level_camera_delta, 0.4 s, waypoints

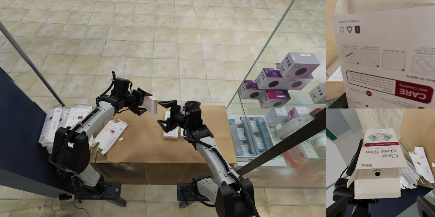R 3 707 431, -78 33 54, -1 85 -53, 92. L -60 755 521, 71 59 38, 28 -73 62, 77. Camera 943, 2 84 54, 100 -2 0

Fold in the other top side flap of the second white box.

R496497527509499501501 L500500500500500500498
